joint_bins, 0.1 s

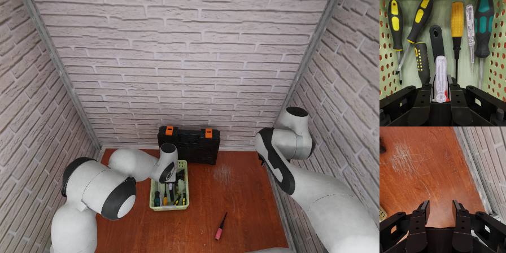R joints -34 -30 -21 -135 -11 106 -26, 390 -414 375, -1 -1 -100, -42 -91 1, 36. L joints 20 19 13 -133 -5 150 106, 458 55 72, 0 3 -100, -6 100 2, 16. Camera -121 -52 1157, 69 0 -73, 2 -100 1

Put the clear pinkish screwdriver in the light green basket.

128 128 128 128 128 128 128 106 128 128 128 128 127 128 129 1
